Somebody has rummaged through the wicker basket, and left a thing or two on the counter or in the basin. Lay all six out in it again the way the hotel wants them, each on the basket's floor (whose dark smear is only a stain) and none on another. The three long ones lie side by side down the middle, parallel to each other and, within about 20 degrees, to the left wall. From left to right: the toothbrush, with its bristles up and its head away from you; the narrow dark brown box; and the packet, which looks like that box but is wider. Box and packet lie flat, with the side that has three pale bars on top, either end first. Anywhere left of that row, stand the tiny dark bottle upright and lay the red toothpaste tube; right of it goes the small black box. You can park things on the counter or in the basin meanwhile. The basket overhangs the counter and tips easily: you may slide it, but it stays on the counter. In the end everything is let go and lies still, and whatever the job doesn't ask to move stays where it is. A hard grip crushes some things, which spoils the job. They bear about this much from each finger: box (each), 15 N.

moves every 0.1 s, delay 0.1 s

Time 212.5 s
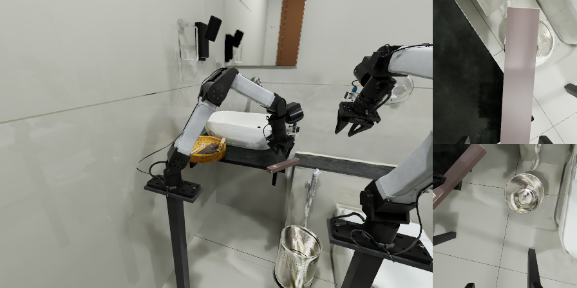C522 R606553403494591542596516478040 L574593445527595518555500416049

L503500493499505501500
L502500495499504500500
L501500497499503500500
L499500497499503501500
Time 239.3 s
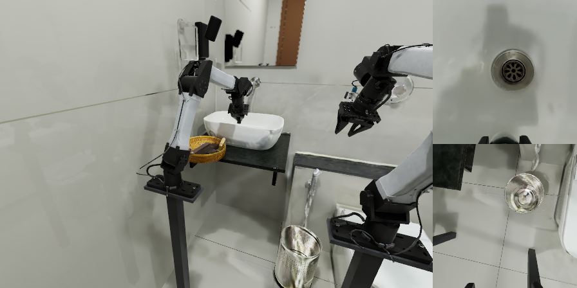C522 R606553403494591542596516478040 L531569512515578561596503473023

L459469494507480494500
L461472496507480495500
L460478496507480495500
L460483496507479495500
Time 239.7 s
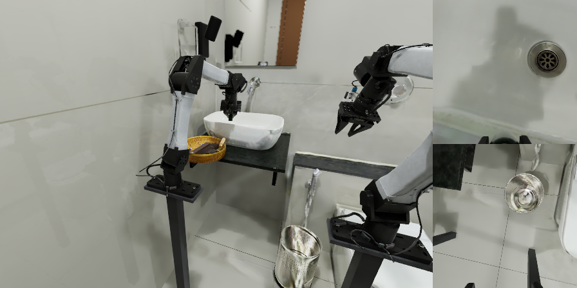C522 R606553403494591542596516478040 L519563507504578563599504489023

L462487496506480496500
L461490498507479496500
L460492499507478496500
L461495499507479496500
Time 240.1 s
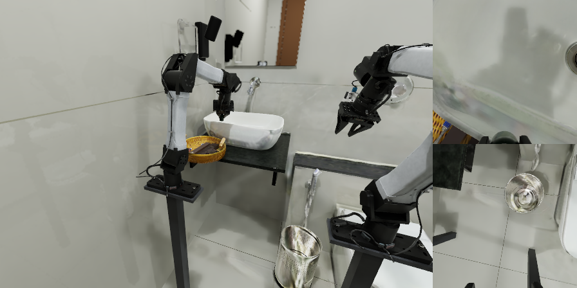C522 R606553403494591542596516478040 L506563503492578562600505506023

L461498501508479496500
L461501502508479496500
L462504502508479496500
L462505504509479496500
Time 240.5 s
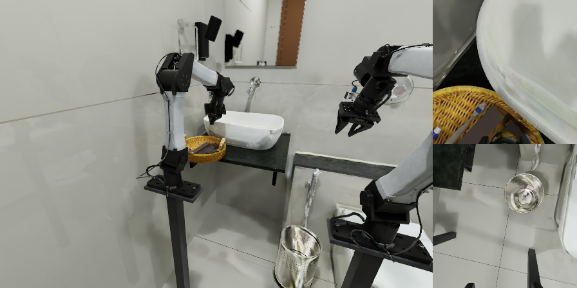C522 R606553403494591542596516478040 L493568500480579558597507524023

L462505504510479496500
L463505506511479496500
L465507507511479496500
L467510508512480497500
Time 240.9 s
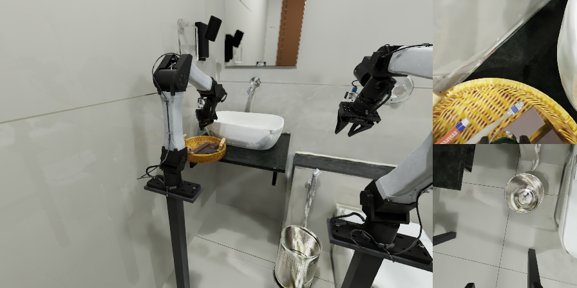C522 R606553403494591542596516478040 L480574497469580552590508542023

L472509509511482497500
L480516511512487497500
L488522514512490497500
L494524515511493498500
